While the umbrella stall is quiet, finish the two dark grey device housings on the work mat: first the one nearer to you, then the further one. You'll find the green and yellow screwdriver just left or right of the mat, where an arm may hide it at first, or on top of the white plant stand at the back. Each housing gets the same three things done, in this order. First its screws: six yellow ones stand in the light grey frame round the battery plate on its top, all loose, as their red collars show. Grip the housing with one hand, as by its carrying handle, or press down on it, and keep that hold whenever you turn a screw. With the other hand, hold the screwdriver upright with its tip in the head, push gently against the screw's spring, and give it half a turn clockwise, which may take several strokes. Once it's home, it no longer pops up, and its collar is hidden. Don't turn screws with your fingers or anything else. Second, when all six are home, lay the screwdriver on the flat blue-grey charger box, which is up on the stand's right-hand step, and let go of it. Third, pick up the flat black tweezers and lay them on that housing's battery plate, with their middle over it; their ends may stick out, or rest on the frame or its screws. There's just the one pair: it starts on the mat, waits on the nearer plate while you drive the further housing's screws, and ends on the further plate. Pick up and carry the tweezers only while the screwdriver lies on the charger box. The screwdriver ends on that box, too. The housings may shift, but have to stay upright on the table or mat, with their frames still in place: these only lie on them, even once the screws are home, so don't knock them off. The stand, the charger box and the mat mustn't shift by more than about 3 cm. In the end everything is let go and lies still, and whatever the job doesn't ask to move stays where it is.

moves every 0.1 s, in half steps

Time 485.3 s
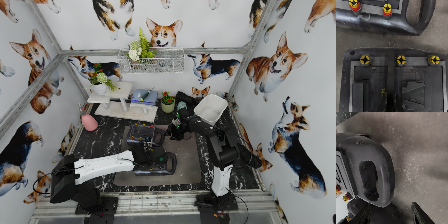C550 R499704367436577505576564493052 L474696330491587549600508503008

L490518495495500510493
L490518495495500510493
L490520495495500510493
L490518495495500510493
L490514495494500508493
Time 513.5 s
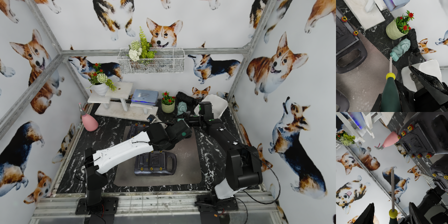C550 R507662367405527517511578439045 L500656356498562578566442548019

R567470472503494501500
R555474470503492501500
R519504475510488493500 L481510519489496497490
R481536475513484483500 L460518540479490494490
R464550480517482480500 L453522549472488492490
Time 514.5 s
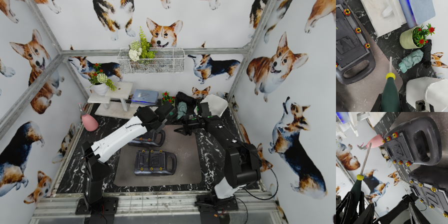C550 R506671364411544512535583457045 L486660370494577563553449568019

R482570508522490470500 L451522518463492483490
R482578510523488467500 L443520518462490479490
R483584514526488464500 L439520513461488477490
R487570513522488470500 L455516504466492479490
R488574516524488469500 L451514503467490477490
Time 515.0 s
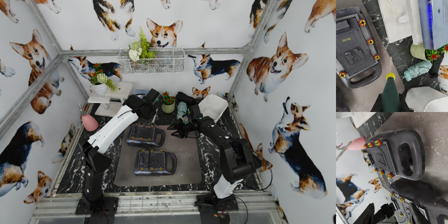C550 R502684364419558511553580470045 L473663377496587548540457581019

R492570520524488471500 L457514497467492477490
R490570520524488471500 L459510496469490474490
R492552515519490479500 L472506497477494480490
R497546516517492482500 L478504490479494481490
R499540515516492484500 L486504488480496483490
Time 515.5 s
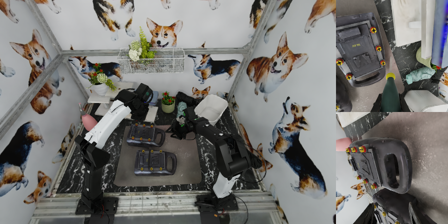C550 R500693366427567513564574482045 L466664379502593538531464588019

R495542512514492485500 L484502490482496483490
R495542510510492486500 L481500494484494484490
R496538508508494487500 L480502492485494486490
R496536508509494489500 L486500490485496486490
R496534508509494489500 L487498492487496485490
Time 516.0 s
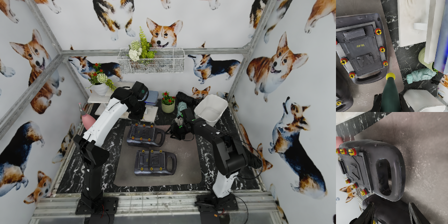C550 R499697367431571514570571488045 L462664380506594533526467591019

R496534508509494489500 L487498492487496485490
R498530507505496490500 L489500491487496487490
R499526504504496492500 L495500491490498489490
R499520504503498495500 L499498492491500490490
R499516503 L501498491491500492490
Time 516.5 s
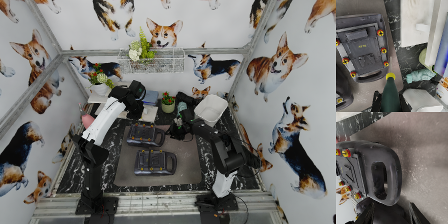C550 R499700368433573515572568491045 L461664380508595530523469592019

R499516503 L501498491493500492490
R499516503 L499500490494498494490
R498514501 L498500488494498494490
R497510499 L496500489494498494490
R499504498 L497500490494500496490
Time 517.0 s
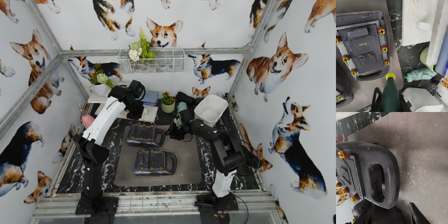C550 R499701368434573515573568492045 L461665380510596528522471593019

L498496492
L500494494
L501492497
L500492500
L500492500
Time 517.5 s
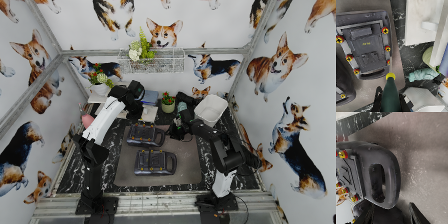C550 R499701368434573515573568492045 L461665379511596526522473594019

R501504497 L501492502
L501492502
L501492502
L501492502
L501494502
L500496500
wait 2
R487514498497496499500 L501508502499500503490
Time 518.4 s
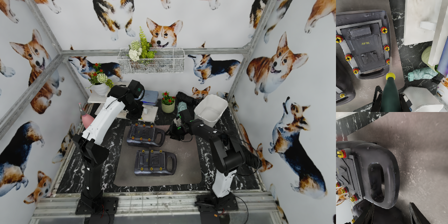C550 R499702368434574515573567492045 L461664379511596526522472593019

R473528496495492497500 L501520504497500505490
R463538495492490496500 L500530506494498506490
R460530500495490497500 L498538507492498507490
R465512509500492500500 L499542509492498507490
R473502515503494501500 L500542506492500507490
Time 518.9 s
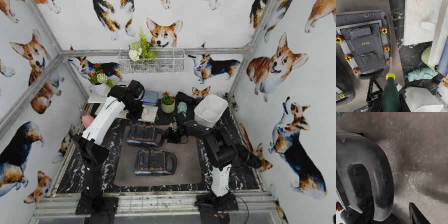C550 R494710365436576506576565492045 L461665379511596526522472593019

R475500514 L500542506492500507490
R476500512503496501500 L501538508492500507490
R478502509500496500500 L501534508494498506490
R477506507 L501534508494498506490
R478510505497496499500 L502530508496500506490
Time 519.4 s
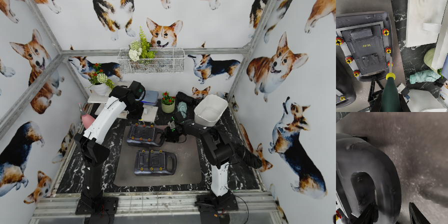C550 R491711367435576506576565493045 L460667379509597524522474594019

R479514500497496499500 L502522506
R486508502 L501514502
R493500504 L499506503
R495498504 L500502500
R495498504499500498460
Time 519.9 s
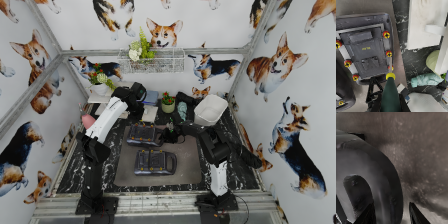C550 R489713367435576504575565494038 L460670380507597523522476594019

R495498504499500498460
R503502501497500497469
R503504501497500499469
R503504501497500499469
R503504501
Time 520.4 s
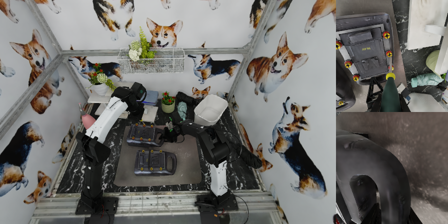C550 R489712367435576504576565495032 L460670380507597523522476594019

R502504499
R500504500
R500504500
R500504500
R500504500
R500504500
R500504500
R500504500 L502504499498500501490
R500504500 L504512499496500501490
R500504500 L503518501494500502490
R502504499 L503526501492500502490
R502504499 L503532503491500505490
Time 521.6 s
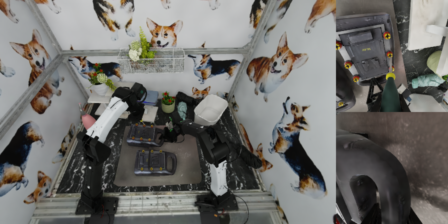C550 R489712367435576503576565494032 L460671380507597522523477595019

R500504500 L501532504491500505490
L501534504490500503490
L504538505489500504490
R503504501 L503554510487498504490
R503504501 L504570511483498506490
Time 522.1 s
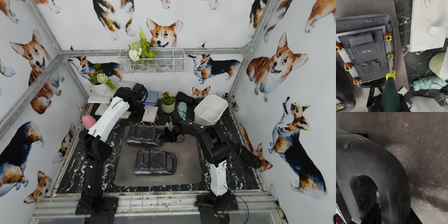C550 R489712367435576503576565494032 L460673381505598521523478595019

L503570510485544518490
L505570509488590527490
L505568509488628535490
L505568509490648539490
L504568507490658541490
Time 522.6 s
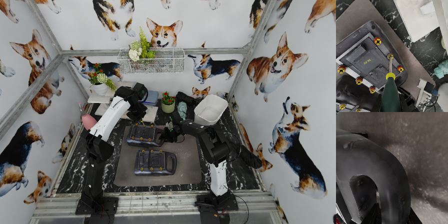C550 R489713367435576503575565494032 L460673381503598520572483568019

L504568507491662543490
L504570507493666542490
L503568510491666543490
L503568510493666542490
L503568510493668544490
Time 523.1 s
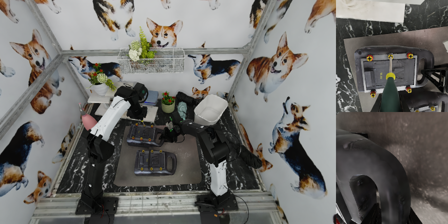C550 R489713367435576503575565494032 L460673381502598522598503479019

L503568510493668544490
L503568510493668544490
L503568510493668544490
L503568510493668544490
L503568510493668544490
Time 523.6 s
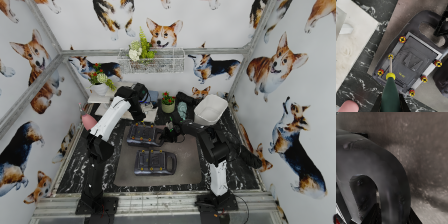C550 R489713367435576503575565494032 L460673381503597525535522409019

L503568510493668544490
L503568510493666544490
L503568510493666544490
L506524500502622531490
L507480489509580516490
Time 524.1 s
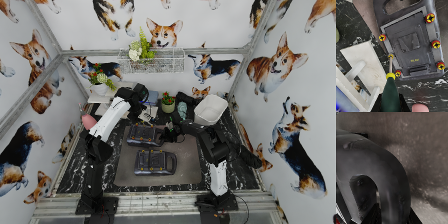C550 R489713367435576503575565494032 L460673381504596527447525419019

L508468487510544505490
L506454486512524498490
L486456490509510495490
L473458494508502493490
L466466498506496494490
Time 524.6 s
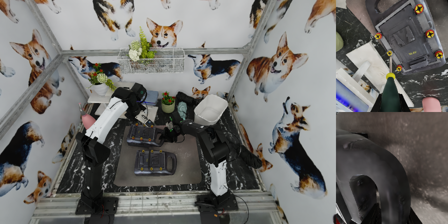C550 R489713367435576503575565494032 L457670380504596529438525426019

L469472502504494492490
L474480504504496492490
L480482502502496493490
L483484499502498493490
L485482501502498493490
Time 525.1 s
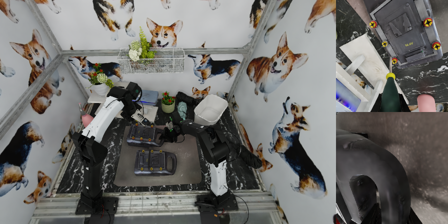C550 R489713367435576503575565494032 L452670381503596528441524423019

L487484500502498493490
L487484500502498493490
L489484497502498493490
L494482496500456479490
L496482495500412468490
